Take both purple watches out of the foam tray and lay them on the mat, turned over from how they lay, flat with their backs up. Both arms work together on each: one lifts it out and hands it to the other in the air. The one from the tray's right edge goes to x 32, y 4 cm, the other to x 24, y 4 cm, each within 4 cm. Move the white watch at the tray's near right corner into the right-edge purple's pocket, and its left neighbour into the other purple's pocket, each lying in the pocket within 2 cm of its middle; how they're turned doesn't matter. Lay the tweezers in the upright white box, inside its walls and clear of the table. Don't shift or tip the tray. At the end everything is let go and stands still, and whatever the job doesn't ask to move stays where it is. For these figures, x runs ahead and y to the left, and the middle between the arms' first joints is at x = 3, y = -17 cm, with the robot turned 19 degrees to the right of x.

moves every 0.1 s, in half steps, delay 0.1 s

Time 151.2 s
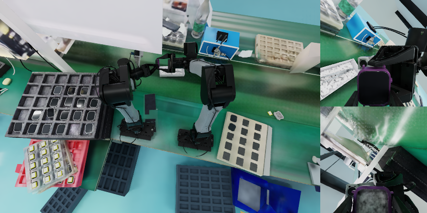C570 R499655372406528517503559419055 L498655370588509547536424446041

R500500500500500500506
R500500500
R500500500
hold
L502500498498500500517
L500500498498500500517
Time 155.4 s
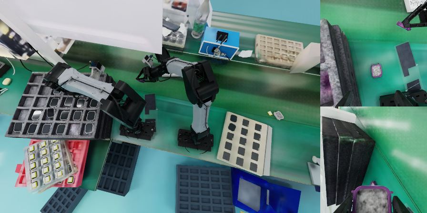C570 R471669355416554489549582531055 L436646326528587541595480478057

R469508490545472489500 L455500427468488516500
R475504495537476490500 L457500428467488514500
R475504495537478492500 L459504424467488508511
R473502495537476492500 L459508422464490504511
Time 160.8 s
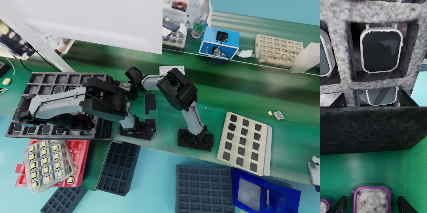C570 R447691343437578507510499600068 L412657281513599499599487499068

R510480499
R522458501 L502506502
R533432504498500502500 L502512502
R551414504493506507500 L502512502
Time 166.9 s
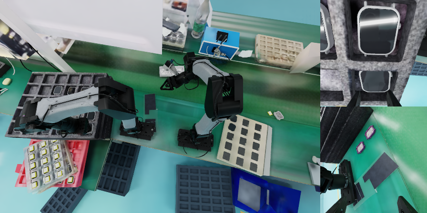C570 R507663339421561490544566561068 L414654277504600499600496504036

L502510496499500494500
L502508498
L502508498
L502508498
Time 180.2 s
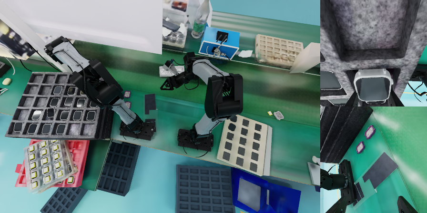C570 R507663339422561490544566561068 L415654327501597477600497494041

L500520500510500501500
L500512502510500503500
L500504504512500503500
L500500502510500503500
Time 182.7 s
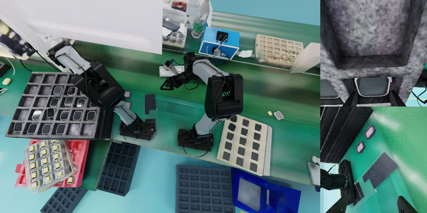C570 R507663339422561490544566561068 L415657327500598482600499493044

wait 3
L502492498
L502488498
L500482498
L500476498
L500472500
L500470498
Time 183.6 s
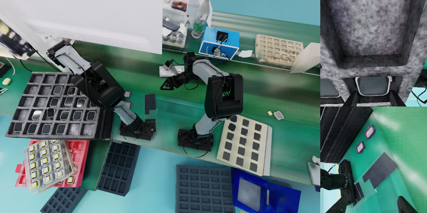C570 R507663339422561490544566561068 L415656328500598483600499493044

L502470498
L504472496
L504474496504500498500
L503474494508500497500
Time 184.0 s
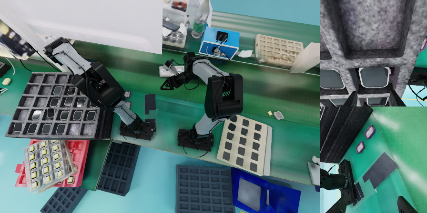C570 R507663339422561490544566561068 L414653328499599483600500493044

L501474494512500497500
L501470494514500498500
L502468496516502500500
L502470498516502500500
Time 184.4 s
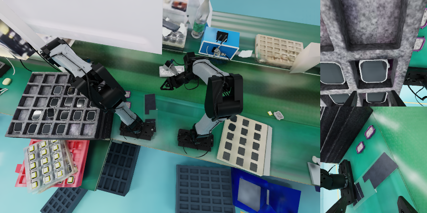C570 R507663339422561490544566561068 L415651327501599488600499494044

L502472498518502498500
L500474498518502498500
L500476500516502498500
L500474500518502498500
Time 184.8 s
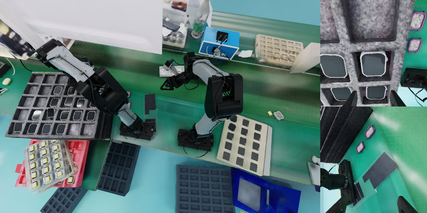C570 R507663339422561490544566561068 L414648326501600496600499494044

L502474502518502498500
L500474502518502498500
L500478504514502500500
L501482506510502501500
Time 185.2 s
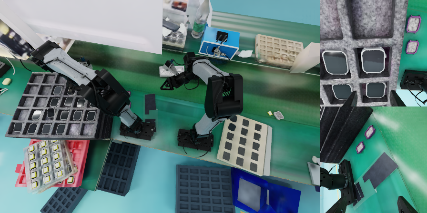C570 R507663339422561490544566561068 L415646325502600503600498494044

L500486504506502501500
L498488504
L498490504
L498490502
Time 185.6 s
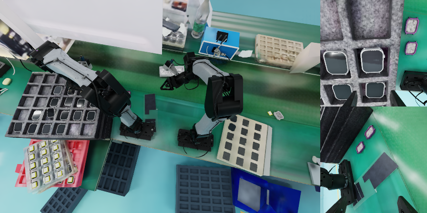C570 R507663339422561490544566561068 L415645325502600505600498494044

L498490502
L498492500
L500494500
hold
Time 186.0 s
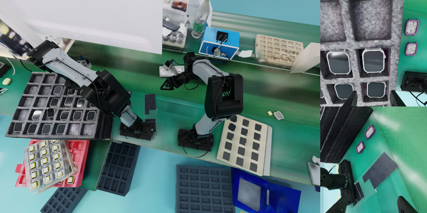C570 R507663339422561490544566561068 L414644326501600507600499493044

hold
hold
hold
hold
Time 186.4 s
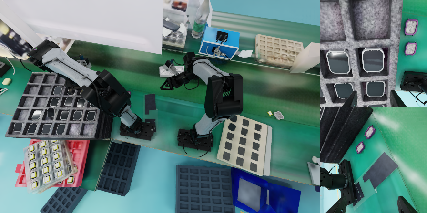C570 R507663339422561490544566561068 L415644326502600507600499493044

hold
hold
hold
hold
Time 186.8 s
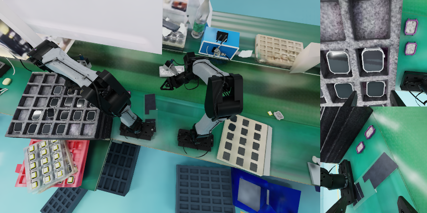C570 R507663339422561490544566561068 L415644326502600507600499493044

hold
hold
hold
hold
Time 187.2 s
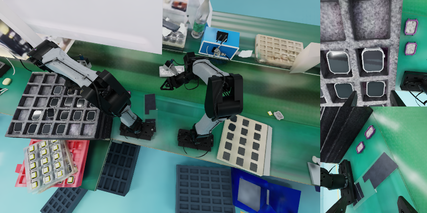C570 R507663339422561490544566561068 L415644326502600507600499493044

hold
hold
hold
hold
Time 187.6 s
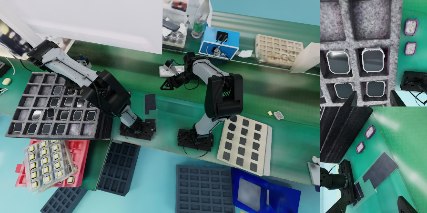C570 R507663339422561490544566561068 L415644326502600507600499493044

done
